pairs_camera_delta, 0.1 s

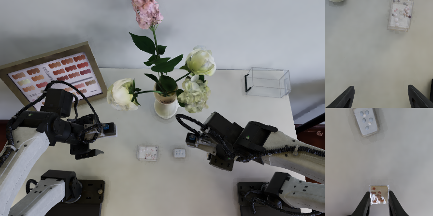R 164 149 729, -15 33 93, 31 -88 37, 26. L -199 100 724, 43 27 86, 12 93 -35, 79. Camera 791, 0 -37 -93

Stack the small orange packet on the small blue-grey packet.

R: position x=-73 y=-8 z=-12 rotation rx=+0.1 ry=+0.7 rz=-10.6 grip=-10 | L: position x=-27 y=-29 z=+5 rotation rx=+3.3 ry=+7.8 rz=+4.8 grip=+1
